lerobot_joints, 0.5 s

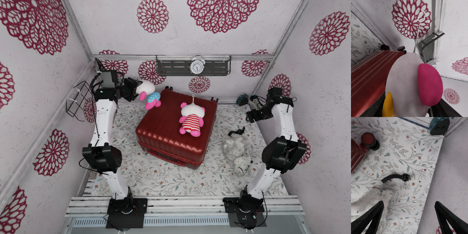R joints -19 111 113 -70 -7 -33, 425 -425 211, 40 -1 -92, 25 -96 12, 92. L joints 5 109 124 -49 33 -64, 504 249 376, 74 -50 -46, 31 -35 88, 64. Camera -125 59 894, 63 -1 -77, -1 -100 0
{"right_j1.pos": -18.5, "right_j2.pos": 111.5, "right_j3.pos": 112.9, "right_j4.pos": -70.2, "right_j5.pos": -6.7, "right_j6.pos": -33.1, "right_grip.pos": 100, "left_j1.pos": 4.8, "left_j2.pos": 109.1, "left_j3.pos": 124.5, "left_j4.pos": -49.0, "left_j5.pos": 33.2, "left_j6.pos": -64.0, "left_grip.pos": 69}

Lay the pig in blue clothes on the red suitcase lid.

{"right_j1.pos": -18.5, "right_j2.pos": 111.5, "right_j3.pos": 112.9, "right_j4.pos": -70.2, "right_j5.pos": -6.7, "right_j6.pos": -33.1, "right_grip.pos": 100, "left_j1.pos": 3.9, "left_j2.pos": 117.5, "left_j3.pos": 131.2, "left_j4.pos": -64.1, "left_j5.pos": 57.6, "left_j6.pos": -47.1, "left_grip.pos": 25}
